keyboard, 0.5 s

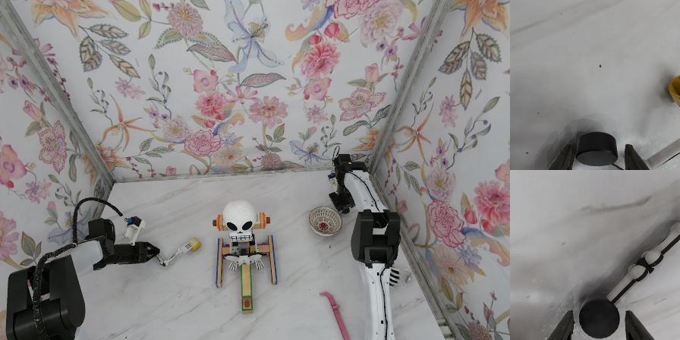R 325 839 604, 22 97 13, 94 -25 25, 42. L -372 840 432, 47 77 44, 88 -45 -16, 44. Camera 866, -2 72 70, 100 2 0

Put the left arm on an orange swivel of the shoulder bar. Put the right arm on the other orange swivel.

-
